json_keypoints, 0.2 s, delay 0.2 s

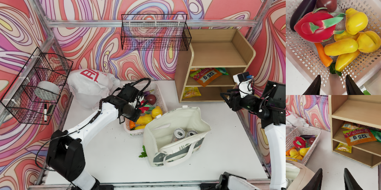R 322 -303 338, 82 38 -43, 42 -91 -1, 34. L 334 106 162, 38 -22 -90, -53 -85 -2, 40. Camera -131 63 872, 65 0 -76, -1 -100 -1
{"right": {"points": [223.8, -349.2, 389.9, 310.8, -279.0, 338.7, 333.3, -327.7, 338.2]}, "left": {"points": [287.5, 132.7, 269.5, 317.6, 80.6, 161.5, 349.4, 131.4, 162.4]}}

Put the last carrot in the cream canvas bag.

{"right": {"points": [224.0, -349.2, 390.0, 311.0, -279.0, 338.8, 333.6, -328.0, 338.3]}, "left": {"points": [307.0, 95.8, 217.8, 351.8, 80.2, 103.4, 355.1, 140.3, 112.7]}}
